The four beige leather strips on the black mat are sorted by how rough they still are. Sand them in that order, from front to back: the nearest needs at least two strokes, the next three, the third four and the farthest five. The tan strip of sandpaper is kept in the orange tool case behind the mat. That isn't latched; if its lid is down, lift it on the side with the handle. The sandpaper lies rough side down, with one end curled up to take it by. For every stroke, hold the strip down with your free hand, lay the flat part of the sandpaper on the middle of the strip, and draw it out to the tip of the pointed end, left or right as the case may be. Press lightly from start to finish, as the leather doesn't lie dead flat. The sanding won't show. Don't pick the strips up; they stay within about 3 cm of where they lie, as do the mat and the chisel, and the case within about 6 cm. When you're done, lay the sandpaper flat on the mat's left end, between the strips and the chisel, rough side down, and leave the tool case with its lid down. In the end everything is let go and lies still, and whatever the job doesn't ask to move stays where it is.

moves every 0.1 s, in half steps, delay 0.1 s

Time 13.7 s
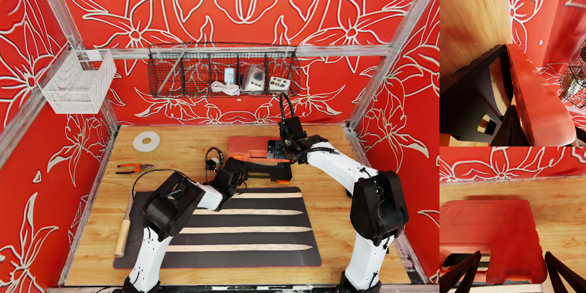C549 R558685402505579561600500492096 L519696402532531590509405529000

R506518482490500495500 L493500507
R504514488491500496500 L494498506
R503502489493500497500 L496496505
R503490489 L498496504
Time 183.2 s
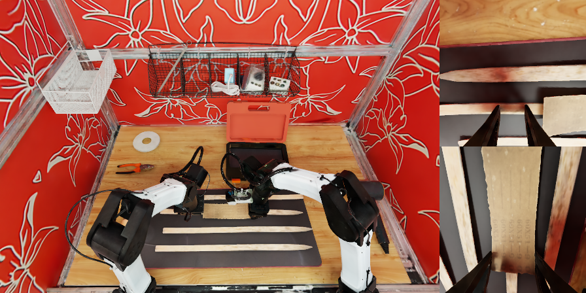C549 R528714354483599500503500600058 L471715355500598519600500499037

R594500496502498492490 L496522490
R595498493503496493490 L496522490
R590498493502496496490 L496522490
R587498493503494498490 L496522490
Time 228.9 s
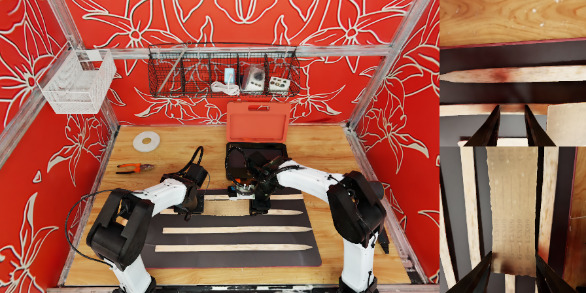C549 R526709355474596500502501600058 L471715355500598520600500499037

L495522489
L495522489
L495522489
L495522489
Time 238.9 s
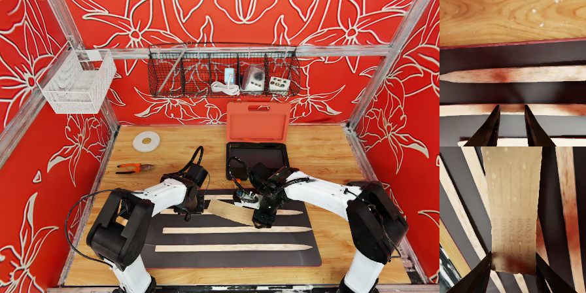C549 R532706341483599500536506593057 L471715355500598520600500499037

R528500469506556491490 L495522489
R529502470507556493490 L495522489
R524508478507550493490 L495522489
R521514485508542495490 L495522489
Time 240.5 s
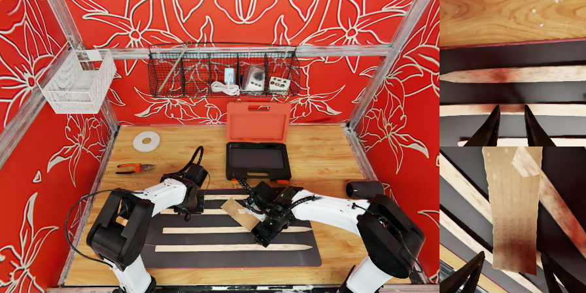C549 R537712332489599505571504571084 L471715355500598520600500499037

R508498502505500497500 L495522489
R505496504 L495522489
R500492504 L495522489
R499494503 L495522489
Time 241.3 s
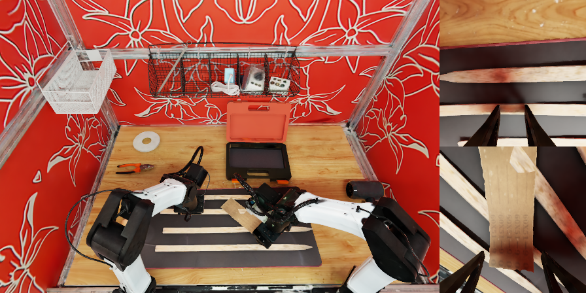C549 R538713331489599509571501571084 L471715356500598520600500499037

R484492517531498528500 L495522489
R479490523535498530500 L495522489
R475490525533498527500 L495522489
R475490525528498523500 L495522489
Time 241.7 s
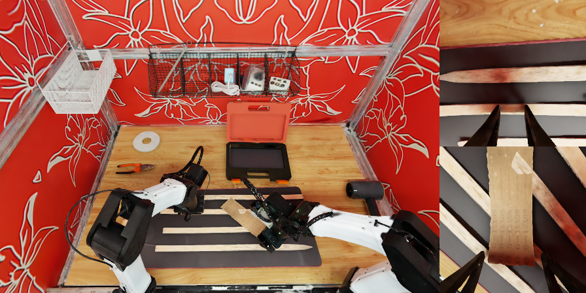C549 R539713330479595522570499571084 L471715356500598520600500499037

R478488525519498516500 L495522489
R480490522512500511500 L495522489
R484492517507498507500 L495522489
R489494512505498504500 L495522489
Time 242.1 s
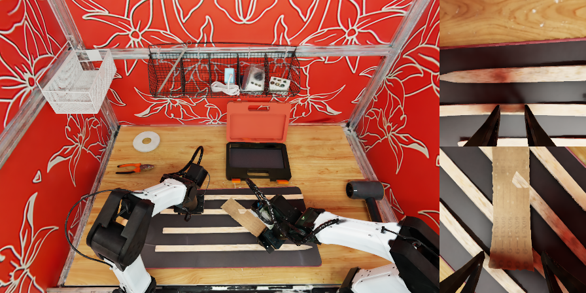C549 R537712332473592529570498572084 L471715356500598520600500499037

R492496510 L495522489
R495498508 L495522489
R496498505 L495522489
R498500504 L495522489
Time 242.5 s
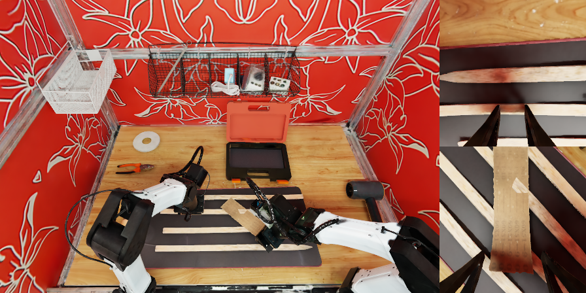C549 R536711333471591531570498572084 L471715356500598520600500499037

L495522489
L495522489
R497504502497500499494 L494522487
R495506503497500499495 L495522489
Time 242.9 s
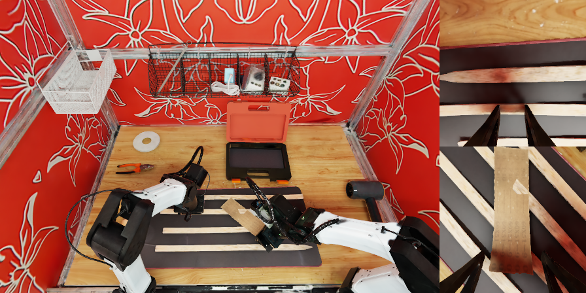C549 R536711333471591531569498572083 L471715356500598520600500499037

R493508504 L495522489
R492504505496500500500 L495522489
R492500505 L495522489
R492498505 L495522489
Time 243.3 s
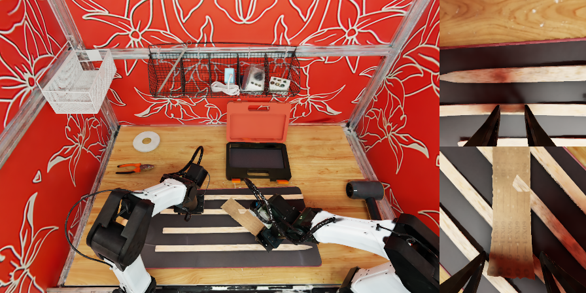C549 R536713334472591530569498572079 L471715356500598520600500499037

R497498502 L495522489
L495522489
L495522489
L495522489
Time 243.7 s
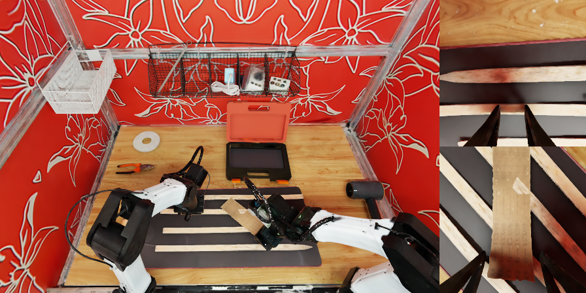C549 R536713334472591530569498572079 L471715356500598520600500499037

L495522489
L495522489
L495522489
L495522489
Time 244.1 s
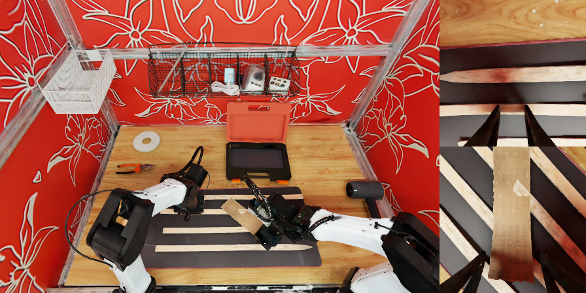C549 R535713334471591529569499572079 L471715356500598520600500499037

L495522489
L495522489
L495522489
L495522489
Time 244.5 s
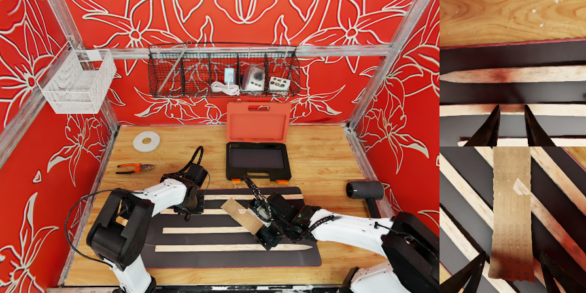C549 R535713334471591528569499572079 L471715356500598520600500499037

R500500500503502501487 L494522487
R502500499501502502487 L495522489
R502500499500502500493 L495522489
L495522489
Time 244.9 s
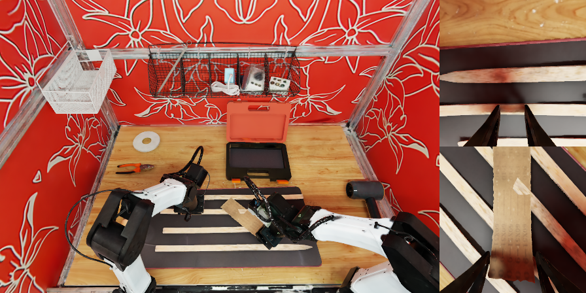C549 R535713334471592528569499572067 L471715356500598520600500499037

R502500499502500499476 L495522489
R502500499502500499476 L495522489
R502500499500500500484 L495522489
R502500499500500500485 L495522489
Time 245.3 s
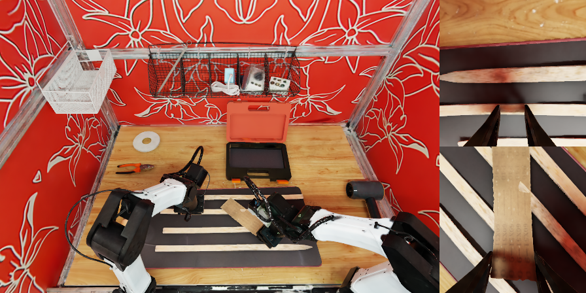C549 R535713334471592528569499572058 L471715356500598520600500499037

R501500497500500500485 L495522489
L495522489
L495522489
L495522489
L495522489
R502492499 L494522487
R502484499 L495522489
R501466502500498500490 L495522489
R496452505 L495522489
R487448517501486502490 L495522489
R482454528504476502490 L495522489
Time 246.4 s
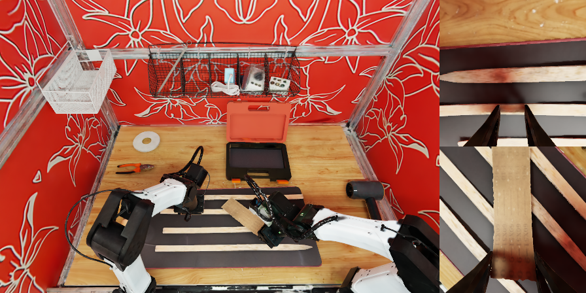C549 R536709334472592528569499572058 L471715356500598520600500499037

R479472534501464502490 L495522489
R476488536500454500490 L495522489
R471500537500448500490 L495522489
R468504536498444501490 L495522489
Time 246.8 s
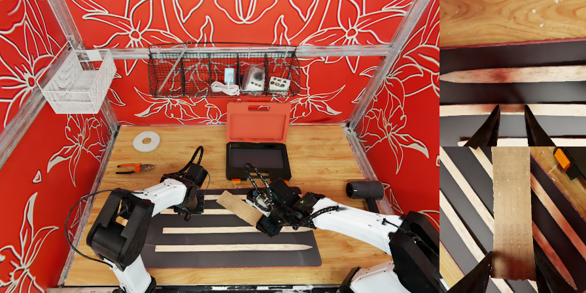C549 R534704340467591526559498580058 L471715356500598520600500499037

R466502536499442503490 L495522489
R464502537500440504490 L495522489
R466504533500442504490 L495522489
R470506528499446503490 L495522489
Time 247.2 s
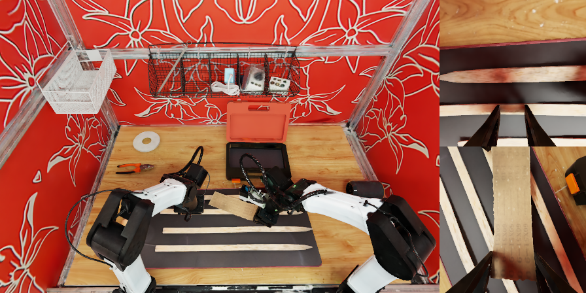C549 R530705348462591518539498592058 L471715356500598520600500499037

R476506518498454504490 L495522489
R480506513498460504490 L495522489
R484506508497466502490 L495522489
R484508508495470503490 L495522489
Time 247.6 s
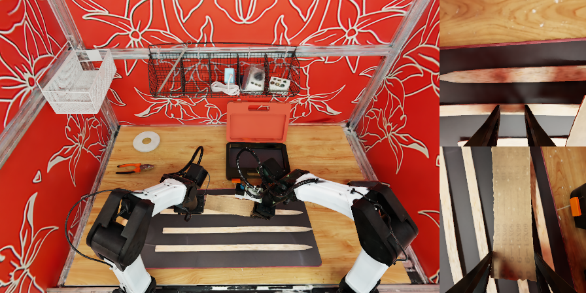C549 R527706352459590512520496598058 L471715356500598520600500499037

R485508510495472503490 L495522489
R487508506495478503490 L494522487
R489506505495480503490 L495522489
R489506505495480503490 L494522487
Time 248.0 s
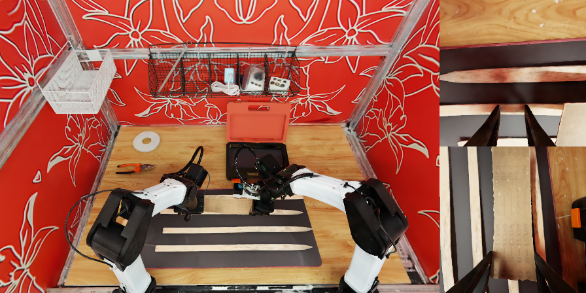C549 R526706354458590508510496599058 L471715356500598520600500499037

R489506505495484503490 L495522489
R491506501492488503490 L495522489
R494506494492490503490 L495522489
R494504494492492503490 L495522489
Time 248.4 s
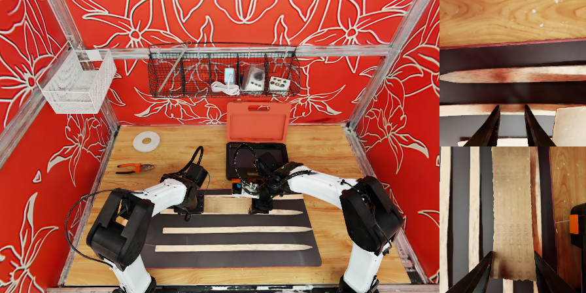C549 R525706356457590507505495600058 L471715356500598520600500499037

R495506496492494503490 L495522489
R495506496492496503490 L495522489
R496504498495496503490 L495522489
R498502497 L495522489
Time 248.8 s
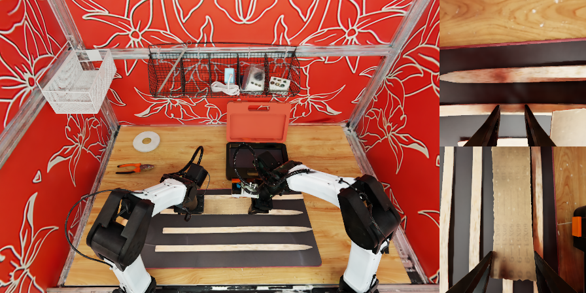C549 R524707356457590504503497600058 L471715356500598520600500499037

L495522489
L495522489
L495522489
L495522489
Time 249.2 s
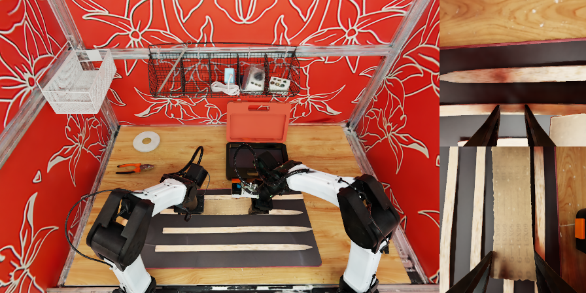C549 R524707355456590502501498600058 L471715356500598520600500499037

L495522489
R503518501499504498490 L495522489
R504534500499506498490 L495522489
R511540498498506497490 L495522489
R516538495498506497490 L495522489
R522530498 L494522487
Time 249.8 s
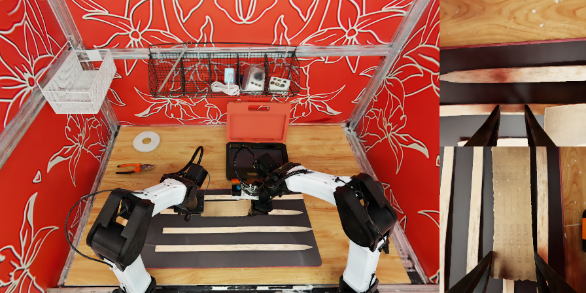C549 R524710355456590502502499600058 L471715356500598520600500499037

R528522499 L495522489
R538518497 L495522489
R545512493 L495522489
R553506491501500502490 L494522487
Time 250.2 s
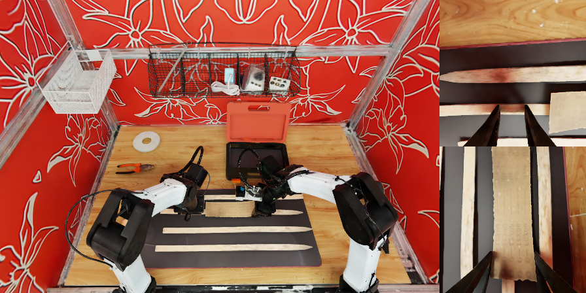C549 R528713355456590502504500600058 L471715356500598520600500499037

R566500489 L495522489
R577500487503498498490 L495522489
R576498486504498500490 L495522489
R572500483 L495522489
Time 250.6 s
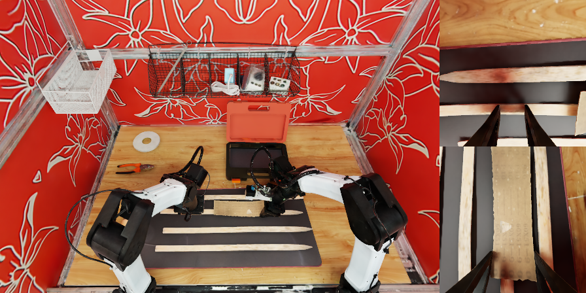C549 R537714356453588502506501600058 L471715356500598520600500499037

R570500480 L495522489
R568500481502494499490 L494522487
R567502479501494497490 L495522489
R569502478501494494490 L495522489
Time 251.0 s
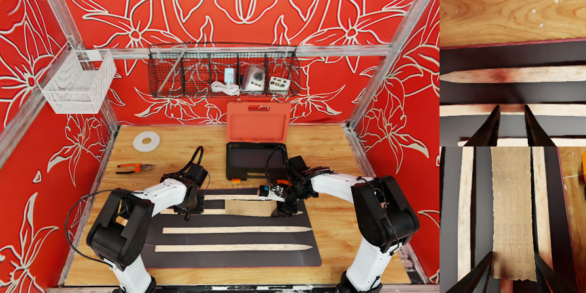C549 R547714356452588504506499600058 L471715356500598520600500499037

R568502477500494493490 L494522487
R568500477500494488490 L494522487
R571500477499496487490 L495522489
R571500477499496484490 L495522489
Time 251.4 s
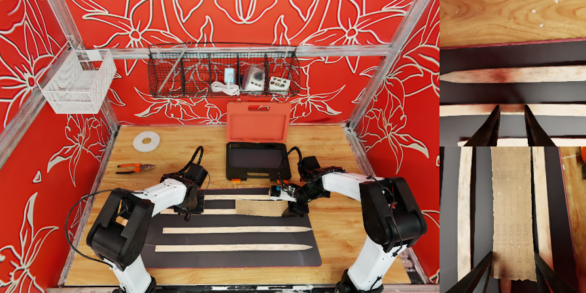C549 R557715356452588504506499600058 L471715356500598520600500499037

R572500476498496482490 L494522487
R572500476498494482490 L494522487
R572500476498494482490 L494522487
R576500479499494479490 L494522487
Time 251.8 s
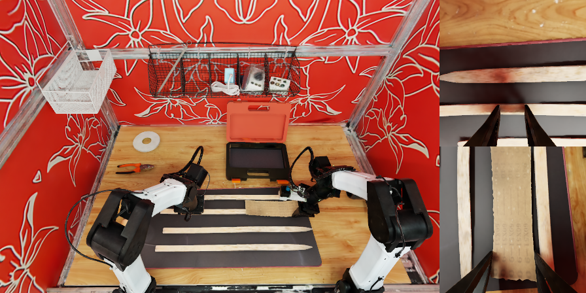C549 R566715356455589504506499600058 L471715356500598520600500499037

R577500480499496479490 L494522487
R578502482499496484490 L494522487
R579502484500494488490 L494522487
R578504485500494488490 L495522489
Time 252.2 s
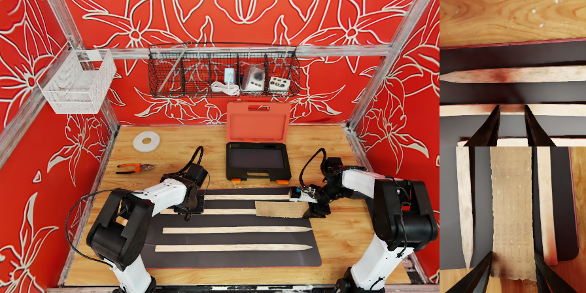C549 R576715355458590504507499600058 L471715356500598520600500499037

R575504484498494489490 L494522487
R567506482495492489490 L494522487
R564506479494492490490 L494522487
R563506477492492491490 L494522487
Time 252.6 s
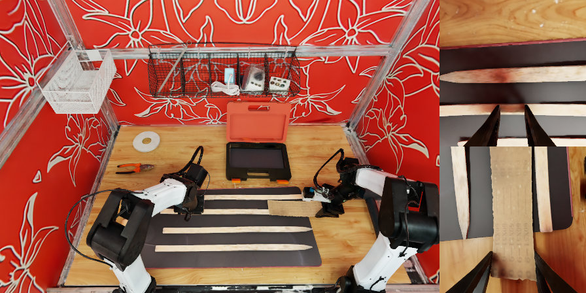C549 R588714356460591507507496600058 L471715356500598520600500499037

R565506476492494491490 L494522487
R558502476491494494490 L494522487
R548498475491494494490 L494522487
R526484474491492496490 L494522487
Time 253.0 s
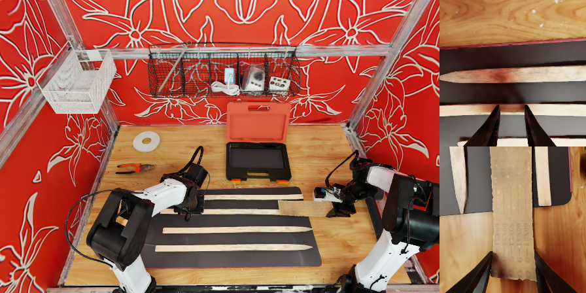C549 R598714356462592508507495600058 L471715356500598520600500499037

R510468475491494496490 L494522487
R498460473489494497490 L494522487
R492454472489496497490 L495522489
R471462473490498495490 L495522489
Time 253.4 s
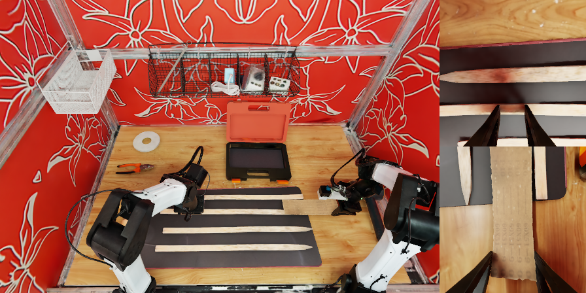C549 R601711357462592506505495600058 L471715356500598520600500499037

R454470475493498493490 L494522487
R429478476492498491490 L494522487
R416486475491502489490 L494522487
R414492476491506489490 L494522487
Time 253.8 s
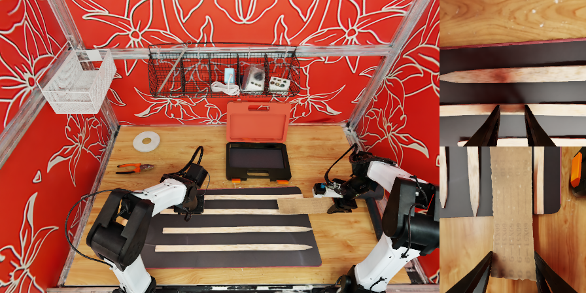C549 R593707356463593505501496600058 L471715356500598520600500499037

R417494481491510489490 L494522487
R419494484494510490490 L494522487
R422496488495512492490 L494522487
R420496489497512495490 L494522487
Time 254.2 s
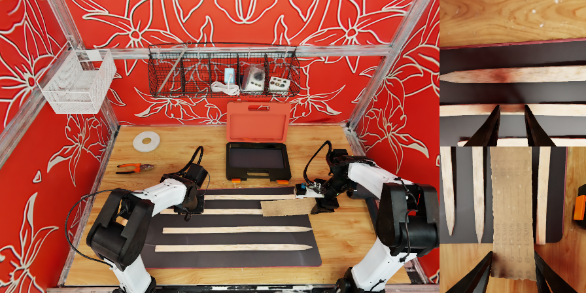C549 R578706355465594501499498600058 L471715356500598520600500499037

R421496490498512497490 L494522487
R419498491499512498490 L494522487
R418498492498510501490 L494522487
R416498493499510503490 L494522487
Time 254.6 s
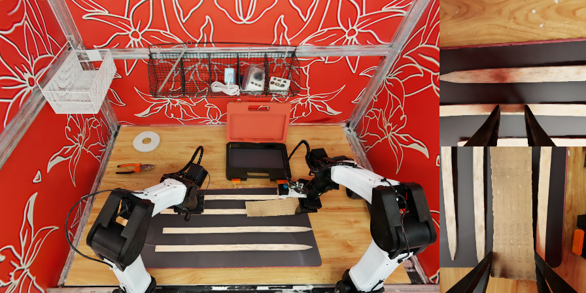C549 R564706355465594501499499600058 L471715356500598520600500499037

R415498496499510503490 L494522487
R411500501499510506490 L494522487
R409500505499510506490 L494522487
R407502506499510506490 L494522487
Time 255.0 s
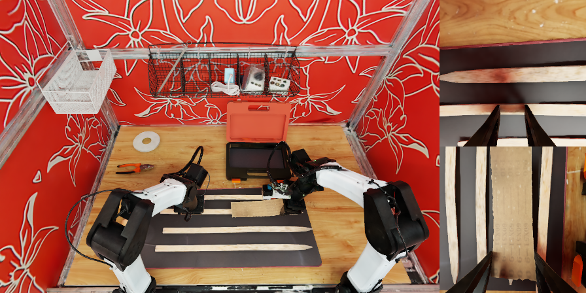C549 R550706354463593501500499600058 L471715356500598520600500499037

R412504506499510506490 L494522487
R420506505500510504490 L494522487
R433508506499510503490 L494522487
R444506504499508503490 L494522487
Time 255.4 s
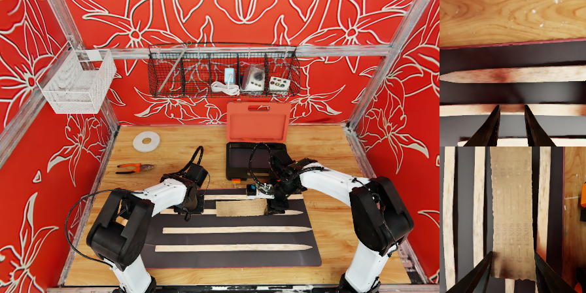C549 R537707354462592501501499600058 L471715356500598520600500499037

R454504505500508500490 L494522487
R469502503500506500490 L494522487
R473502502502506499490 L494522487
R478504502 L494522487
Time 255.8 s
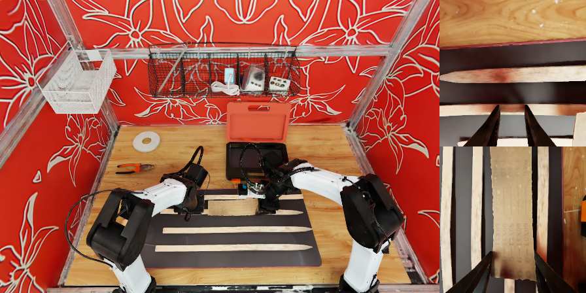C549 R530708355461592501502500600058 L471715356500598520600500499037

R478506502 L495522489
R476506503 L494522487
R479506504 L494522487
R479506504 L494522487
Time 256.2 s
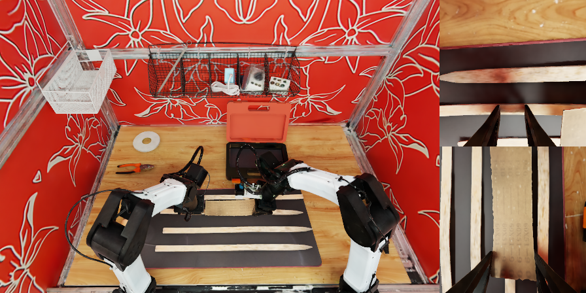C549 R528709355460592500503501600058 L471715356500598520600500499037

R482504502 L494522487
R488502503 L494522487
R492502503 L494522487
R495502503502504496490 L494522487
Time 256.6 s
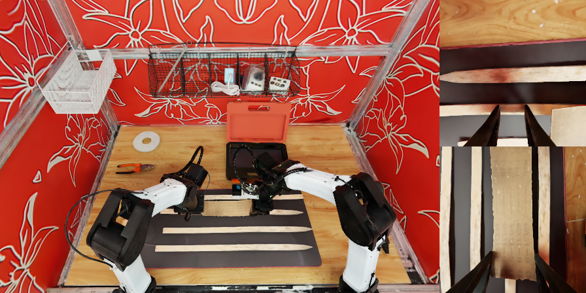C549 R526709355460592500503501600058 L471715356500598520600500499037

R497502502 L494522487
R497502502 L494522487
L494522487
L494522487
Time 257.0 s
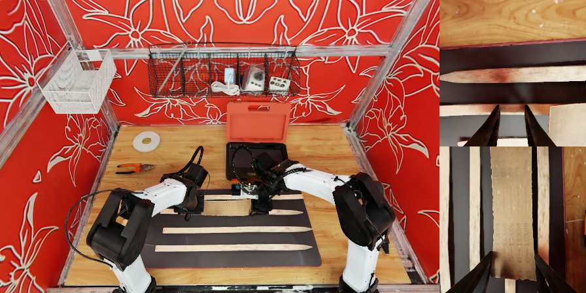C549 R525709355461592501504501600058 L471715356500598520600500499037

L494522487
L494522487
L494522487
L494522487
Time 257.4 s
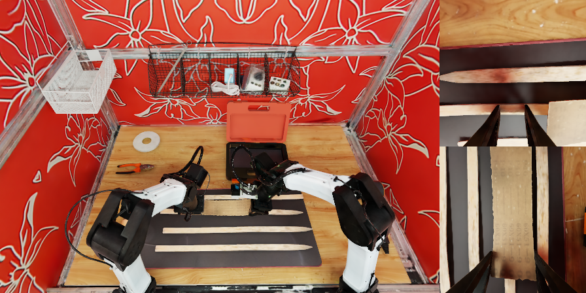C549 R525709355462592502505500600058 L471715356500598520600500499037

L494522487
L494522487
R499508498 L494522487
R500516496498498501490 L494522487
R504522495 L494522487
R510524494 L494522487
R521524492 L494522487
R530524491 L494522487
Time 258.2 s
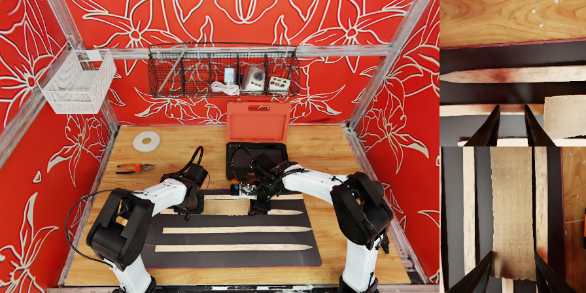C549 R525711356461592502505499600058 L471715356500598520600500499037

R542520488 L494522487
R553514491 L494522487
R561506488498496504490 L494522487
R574500487 L494522487
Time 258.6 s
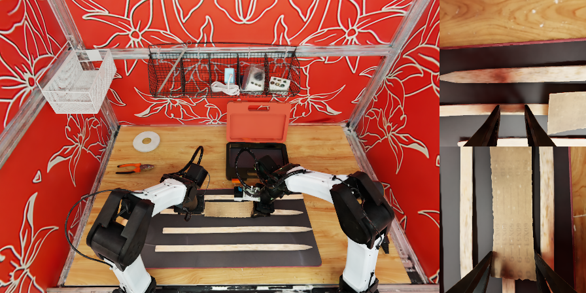C549 R528714355460591501504501600058 L471715356500598520600500499037

R585498485500496500490 L494522487
R584498483501496502490 L494522487
R580498481 L494522487
R576498479 L494522487
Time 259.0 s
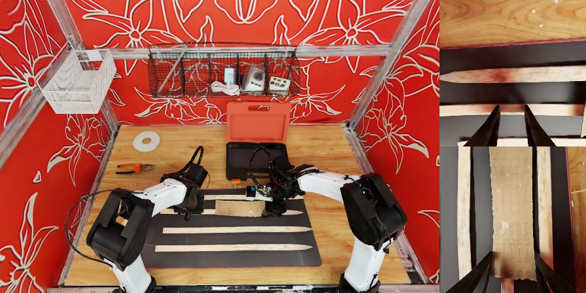C549 R539714356458591502506500600058 L471715356500598520600500499037

R574500480500494500490 L494522487
R575502477500494500490 L494522487
R577502476498494497490 L494522487
R577502476497494495490 L494522487
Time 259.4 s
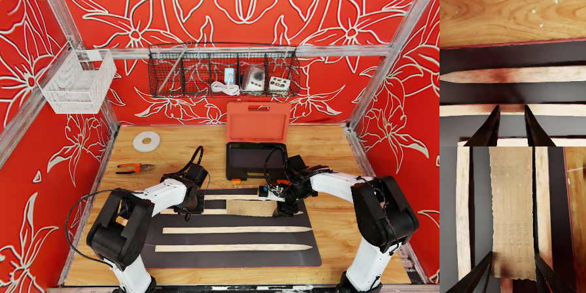C549 R549714356457590503506499600058 L471715356500598520600500499037

R577500476496492490490 L494522487
R577500473498492489490 L494522487
R577500473497494488490 L494522487
R579500472496494486490 L494522487
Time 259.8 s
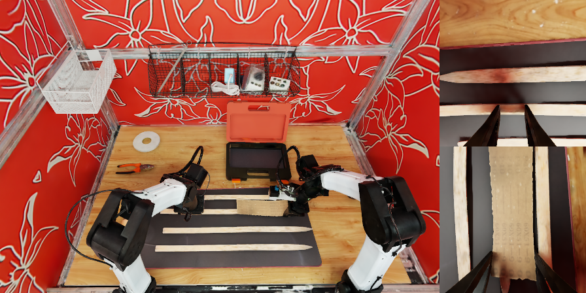C549 R558715357458591503506499600058 L471715356500598520600500499037

R578498470495494484490 L494522487
R578498470497494483490 L494522487
R579498472497494483490 L494522487
R580498474496494486490 L494522487
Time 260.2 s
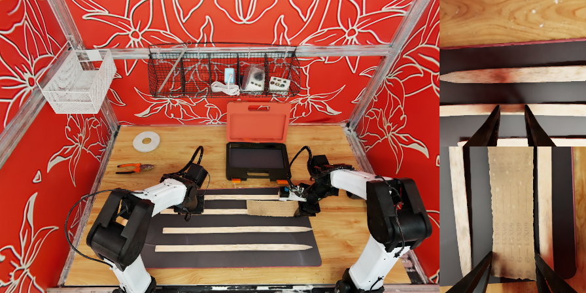C549 R568715356463593503506499600058 L471715356500598520600500499037

R579502472496494490490 L494522487
R578502475496494493490 L494522487
R578502475497492495490 L494522487
R576504474497492495490 L494522487
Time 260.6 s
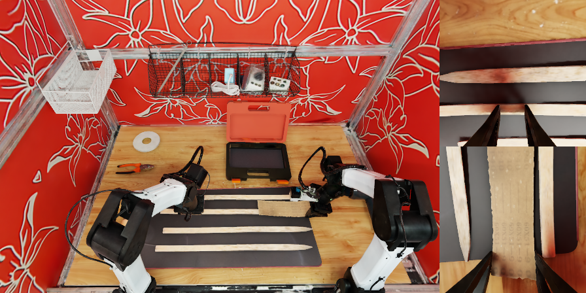C549 R579715356465593504507498600058 L471715356500598520600500499037

R574504475496492493490 L494522487
R571502477493492493490 L494522487
R569502478494492494490 L494522487
R568504477492492495490 L494522487
